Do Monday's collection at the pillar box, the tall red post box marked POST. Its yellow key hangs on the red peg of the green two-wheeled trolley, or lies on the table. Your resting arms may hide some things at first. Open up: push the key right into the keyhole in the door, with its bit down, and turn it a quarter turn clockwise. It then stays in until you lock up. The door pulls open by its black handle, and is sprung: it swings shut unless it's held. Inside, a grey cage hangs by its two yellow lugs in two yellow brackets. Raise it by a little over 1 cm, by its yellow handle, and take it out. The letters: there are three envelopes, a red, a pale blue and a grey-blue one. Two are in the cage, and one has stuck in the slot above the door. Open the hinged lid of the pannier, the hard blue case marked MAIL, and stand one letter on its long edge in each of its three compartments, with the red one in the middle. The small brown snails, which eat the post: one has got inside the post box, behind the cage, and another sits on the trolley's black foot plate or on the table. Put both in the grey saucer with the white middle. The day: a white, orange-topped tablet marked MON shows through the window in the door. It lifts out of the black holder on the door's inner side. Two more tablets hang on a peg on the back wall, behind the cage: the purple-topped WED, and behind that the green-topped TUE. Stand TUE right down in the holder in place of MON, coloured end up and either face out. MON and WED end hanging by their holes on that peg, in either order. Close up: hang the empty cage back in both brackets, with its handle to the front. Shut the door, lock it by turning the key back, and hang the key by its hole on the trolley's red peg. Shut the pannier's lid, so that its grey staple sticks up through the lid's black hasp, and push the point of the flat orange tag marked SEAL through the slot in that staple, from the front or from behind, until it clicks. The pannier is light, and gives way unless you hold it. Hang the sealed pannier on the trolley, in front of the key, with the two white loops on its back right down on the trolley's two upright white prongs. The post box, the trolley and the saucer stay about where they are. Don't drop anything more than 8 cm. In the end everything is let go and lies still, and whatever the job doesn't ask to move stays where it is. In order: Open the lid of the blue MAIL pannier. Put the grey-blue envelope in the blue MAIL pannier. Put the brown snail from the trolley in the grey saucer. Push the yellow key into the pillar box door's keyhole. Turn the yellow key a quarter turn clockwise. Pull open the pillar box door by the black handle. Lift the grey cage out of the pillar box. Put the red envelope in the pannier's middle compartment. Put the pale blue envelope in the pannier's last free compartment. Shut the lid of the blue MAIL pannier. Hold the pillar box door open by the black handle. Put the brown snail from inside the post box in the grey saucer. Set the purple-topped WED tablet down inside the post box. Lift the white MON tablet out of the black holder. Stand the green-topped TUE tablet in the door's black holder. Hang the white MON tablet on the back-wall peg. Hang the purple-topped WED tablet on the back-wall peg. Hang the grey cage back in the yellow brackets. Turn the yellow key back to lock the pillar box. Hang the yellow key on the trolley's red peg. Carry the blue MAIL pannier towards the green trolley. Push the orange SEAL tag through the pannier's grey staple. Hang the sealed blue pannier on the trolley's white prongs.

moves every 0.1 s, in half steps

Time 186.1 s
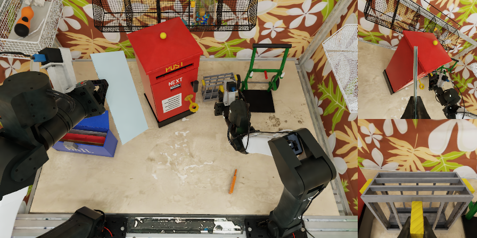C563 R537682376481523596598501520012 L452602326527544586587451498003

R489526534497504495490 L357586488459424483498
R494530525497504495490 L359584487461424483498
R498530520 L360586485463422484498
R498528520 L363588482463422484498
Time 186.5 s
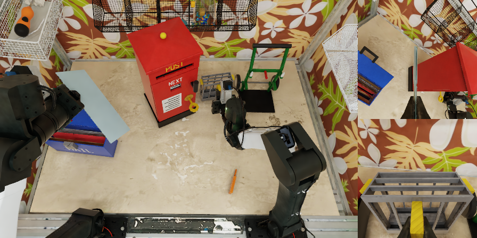C563 R536687379482525595598500519012 L429615326497560580575448541003

R499514516 L369594481462424486498
R500504513 L373600478460424487498
R502504507 L376602469457424489498
R502504507 L378602461456424488498
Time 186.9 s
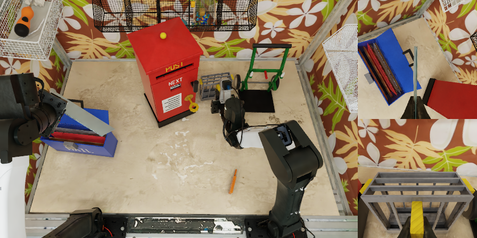C563 R536688380482524595598500519012 L409629325474575561549456575003

R502504507 L391598453457430490498
R502504507 L402596446457434490498
R502504507 L425580445462446494498
R502504507 L438564445466454495498
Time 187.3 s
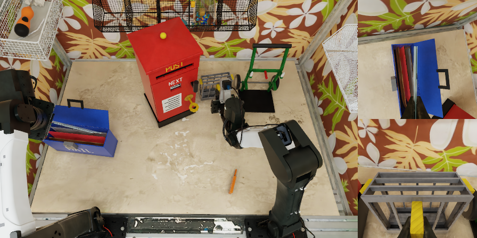C563 R536688381482524595598500519012 L395643320463586534520471594003

R503504505 L463540457477470499498
R501502503 L478522464485482500498
L490510472489490501498
L491506474491494501498
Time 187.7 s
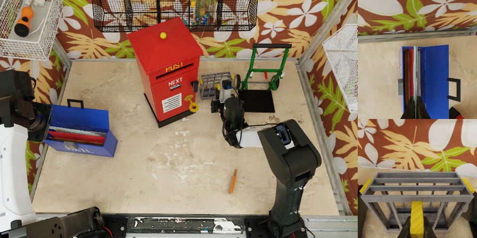C563 R536688381483523596598499518012 L392646318462588527513476596003

L493506475491494501498
L493506477493494502498
L493506477493494502498
L493506477493494502498
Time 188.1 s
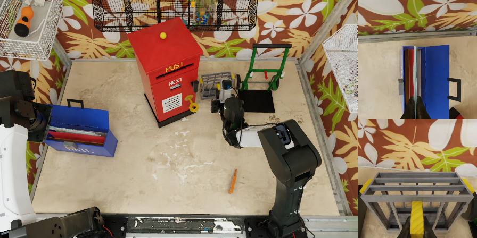C563 R536688381483524596598499517012 L392646318462589527512476596003

L493506477493496502498
L493506477491496501498
L493506477493496502498
L493504477493496502498
L492504479493496502498
L492504479493496502498
L492504479493496502498
L492504479493496502498
L492504479493496502498
L496504480493496502498
L499504485495498503498
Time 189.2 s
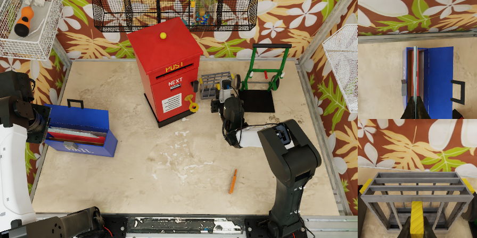C563 R536688381483524596598499517012 L391647316461589524510478597003

L499502489
L501498492
L502496494
L502496494
L502496494
L501496496
L503502497497500501498
L504506499
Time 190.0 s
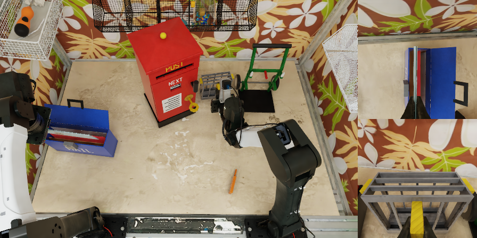C563 R536688381483524596598499517012 L391647316460589523510480597003

L506512502495500503498
L506514502495500503498
L507516504492500504498
L506518506492500504498
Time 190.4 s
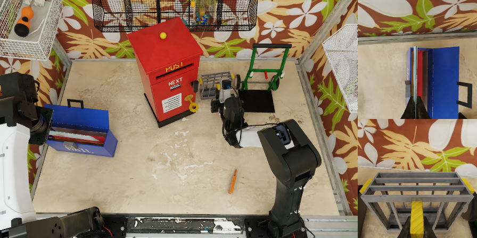C563 R536688381483524596598499517012 L392649315459589520510482598003

L504520508492500506498
L503518505494500505498
L504516508495498503498
L507514511495498503498
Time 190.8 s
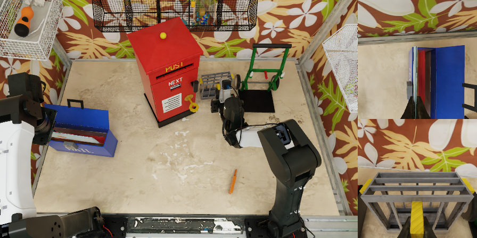C563 R536688381483524596598499517012 L392651316458589517510486599003

L511516512495500503498
L508512509
L508512507495500503498
L508514507
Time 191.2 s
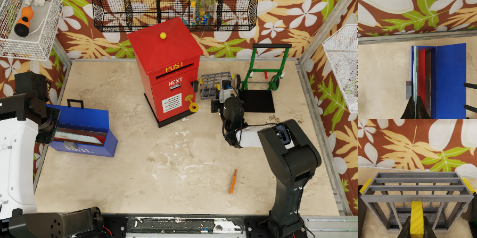C563 R536688381483524596598499517012 L393653317457589515511488599003

L512518508493500502498
L509514505
L506514508494498500498
L504516508492498499498
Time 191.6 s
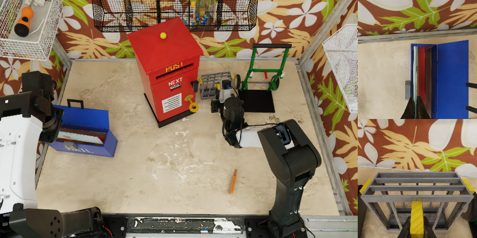C563 R536688381483524596598499517012 L394655318457589513510491599003

L504518508492500499498
L505512506494500500498
L503510505494500500498
L502512507494500500498
